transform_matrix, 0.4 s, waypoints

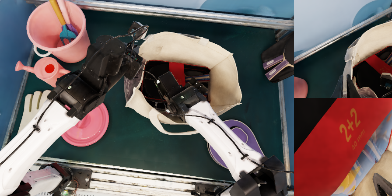R 356 -146 106, 43 -38 -82, 68 -46 57, 97. L 426 68 300, 80 -33 -51, -47 -86 -18, 8. Camera 150 7 803, 25 2 -97, 11 -99 1
right matrix: 0.592 0.680 0.432 0.356 0.804 -0.460 -0.377 -0.146 -0.057 0.571 -0.819 0.106; gripper: 0.097
left matrix: 0.379 -0.472 0.796 0.426 -0.382 -0.863 -0.330 0.068 0.843 -0.179 -0.507 0.300; gripper: 0.008

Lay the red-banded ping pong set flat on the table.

right matrix: 0.606 0.640 0.472 0.369 0.792 -0.433 -0.430 -0.150 -0.071 0.635 -0.770 0.096
left matrix: 0.408 -0.460 0.788 0.424 -0.396 -0.867 -0.301 0.076 0.823 -0.189 -0.536 0.294; gripper: 0.000
